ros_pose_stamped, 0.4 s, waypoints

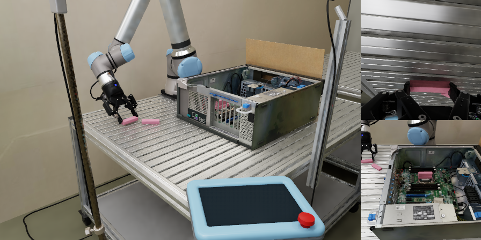R 155 -405 20, 71 5 -71, -7 100 0, 74. Camera 1218 -1045 525, -70 61 -39, 66 75 0
pose: {position: {x: 0.1546, y: -0.4048, z: 0.0197}, orientation: {x: -0.033, y: 0.923, z: 0.013, w: 0.384}}
gripper: {position: 0.0736}

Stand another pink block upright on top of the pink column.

pose: {position: {x: 0.2400, y: -0.3823, z: 0.1155}, orientation: {x: -0.001, y: 0.942, z: 0.189, w: 0.276}}
gripper: {position: 0.0329}
